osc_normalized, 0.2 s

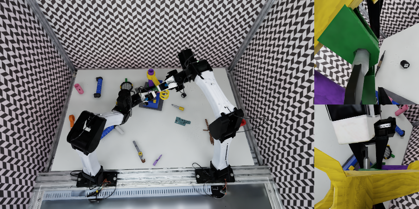R 403 -46 255, 13 65 -75, 75 43 50, 15. L 425 6 200, 56 -83 -1, -63 -42 -66, 26. Camera -92 19 943, 49 -3 -87, -3 -100 2

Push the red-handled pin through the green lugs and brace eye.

[0.002, 0.004, 0.004, 0.000, 0.000, 0.000, 1.00, 0.000, 0.000, 0.000, 0.002, -0.005, -0.001, 0.44]
